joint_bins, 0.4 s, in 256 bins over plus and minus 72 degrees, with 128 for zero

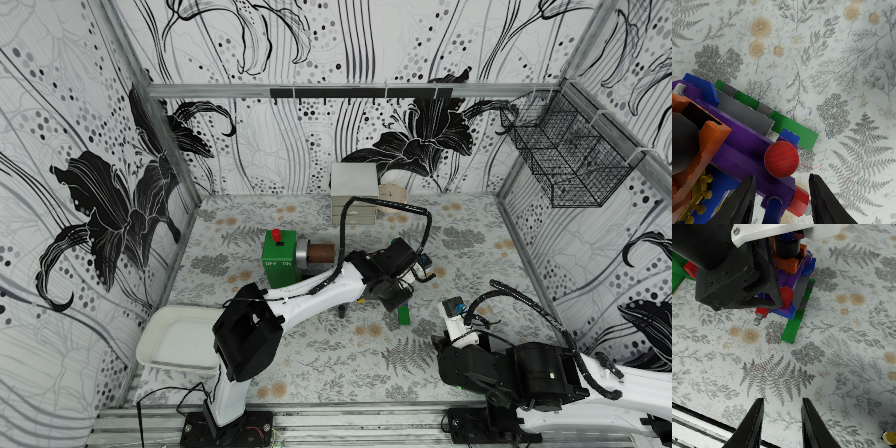R joints 81 43 48 -70 39 54, 129 -168 201, 68 23 -70, 31 -95 -1, 30. L joints -55 112 93 -42 4 6, 272 -101 135, 26 -43 -87, -89 -46 -4, 38. Camera -125 60 884, 64 -1 -77, -1 -100 0

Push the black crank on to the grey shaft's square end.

128 128 128 128 128 128 78 128 128 128 129 128 128 100
